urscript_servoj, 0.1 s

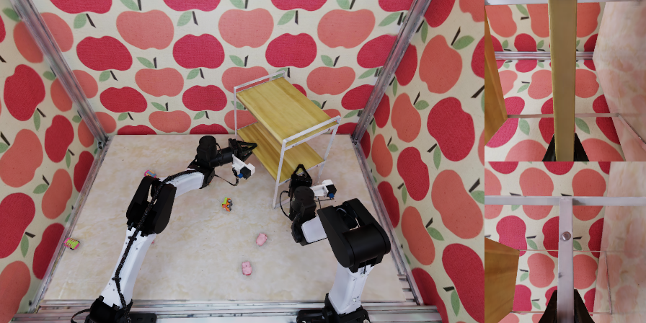R joints 17 105 32 73 27 91, 445 -253 158, 98 -19 -1, -1 0 -100, 14. L joints -26 147 108 39 42 90, 550 -94 157, 37 -93 0, -1 0 -100, 14. Camera -110 -40 890, 63 -1 -78, -2 -100 0
servoj([0.2887, 1.8382, 0.5549, 1.2762, 0.4780, 1.5802]) # right
rq_move(217) # right
servoj([-0.4554, 2.5661, 1.8820, 0.6791, 0.7300, 1.5685]) # left
rq_move(218) # left

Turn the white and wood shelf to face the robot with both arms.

servoj([0.2111, 1.8375, 0.5425, 1.2897, 0.3150, 1.5788]) # right
rq_move(255) # right
servoj([-0.4800, 2.5047, 1.7678, 0.7162, 0.6164, 1.5647]) # left
rq_move(255) # left
